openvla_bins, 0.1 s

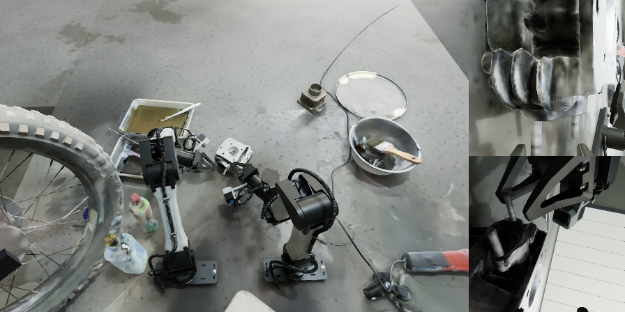R 8 42 1006, -64 -52 57, -24 -57 -79, 33. L -83 45 1066, 90 31 31, 39 -26 -88, 34. Camera 968, -1 -56 -83

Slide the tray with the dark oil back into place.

130 120 125 133 129 132 93 126 126 127 131 127 130 94
